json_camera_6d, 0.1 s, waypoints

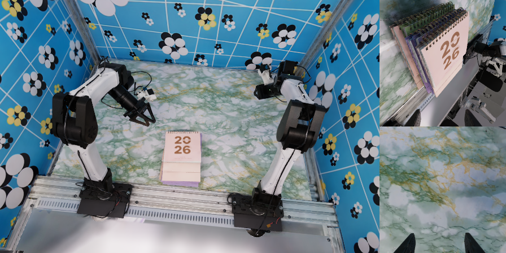R 343 -165 1004, -18 -3 98, 96 -24 17, 50. L -159 -19 818, 65 67 35, 65 -25 -72, 45. Camera 883, 3 -50 -87
{"right": {"position": [0.343, -0.165, 1.004], "rotation": [-0.226, -0.971, -0.076, 0.957, -0.236, 0.170], "gripper": 0.050}, "left": {"position": [-0.159, -0.019, 0.818], "rotation": [0.396, -0.697, 0.598, 0.645, -0.252, -0.721], "gripper": 0.045}}

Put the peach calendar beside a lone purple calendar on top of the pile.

{"done": true}
